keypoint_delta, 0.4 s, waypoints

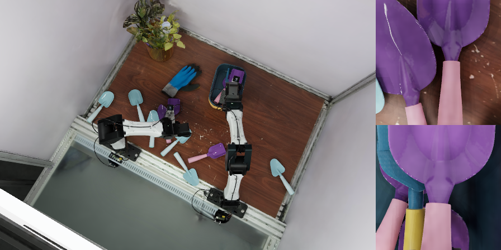R 226 1390 480, 15 85 51, 96 0 -27, 23. L -89 1415 330, -2 91 42, 100 4 -4, 40. Camera 1482, 0 97 23, 100 0 0

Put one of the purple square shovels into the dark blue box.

R500504497486500504515500496 L504545510507496498516501501
